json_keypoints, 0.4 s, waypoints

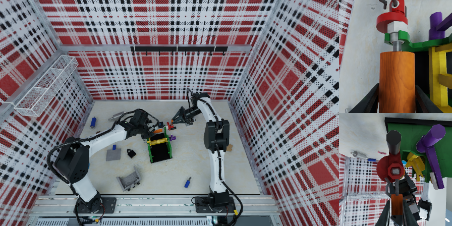R 409 -100 170, -18 86 -48, -97 -25 -8, 16. L 380 28 121, 47 -43 -77, -88 -22 -42, 48. Camera -124 -71 879, 65 0 -76, 0 -100 0
{"right": {"points": [430.9, -203.3, 227.8, 426.5, -95.8, 171.6, 391.6, -104.8, 168.9]}, "left": {"points": [323.1, 79.3, 213.8, 350.1, 20.6, 107.1, 409.9, 35.6, 135.6]}}

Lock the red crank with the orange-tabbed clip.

{"right": {"points": [433.9, -202.8, 213.7, 421.4, -96.9, 157.8, 402.1, -101.8, 156.4]}, "left": {"points": [323.1, 79.3, 213.8, 370.0, 25.6, 116.6, 389.9, 30.6, 126.1]}}
